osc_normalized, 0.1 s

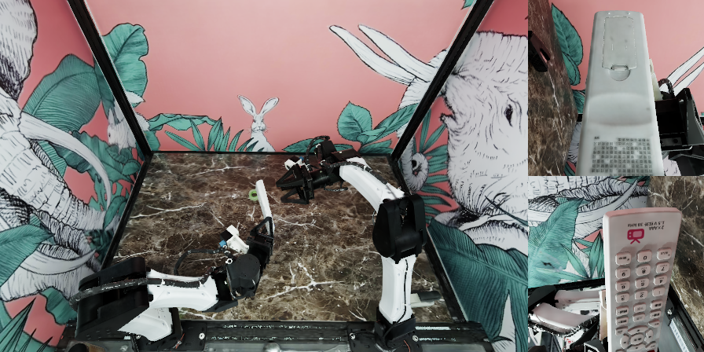R 353 -14 240, -26 94 -21, 0 -22 -98, 79. L 247 30 215, 95 -31 -4, 4 -1 100, 48. Camera -128 47 889, 64 0 -77, 1 -100 1

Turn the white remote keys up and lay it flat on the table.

[0.002, 0.000, -0.001, 0.000, 0.000, 0.000, -0.72, 0.000, 0.000, 0.000, 0.004, 0.003, -0.001, 0.27]
